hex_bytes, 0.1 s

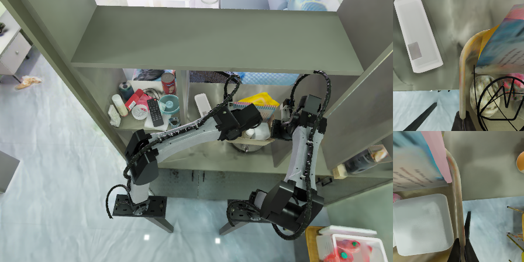R 309 719 399, -7 91 42, 98 14 -12, 5. L 113 702 422, 5 80 59, 100 -4 -4, 3. Camera 1207, 0 87 49, 100 0 0

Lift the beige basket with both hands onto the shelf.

8A07FA8548097F5806FFF88E80F86A8067FD806FFF
